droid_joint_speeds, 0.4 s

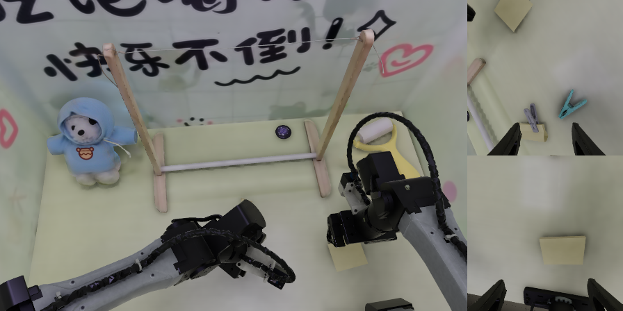R joints 5 71 52 -71 -8 1, 185 -271 98, -1 14 -99, 8 -99 -14, 84. L joints -62 97 68 -31 7 65, 173 -67 98, 11 -50 -86, -75 53 -40, 53. Camera 32 -18 852, 43 -2 -90, -7 -100 -1

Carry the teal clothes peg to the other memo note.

[0.08, 0.01, -0.27, 0.25, 0.21, -0.06, 0.00, -0.06, 0.41, 0.60, -0.67, -0.11, 0.47, 0.48]
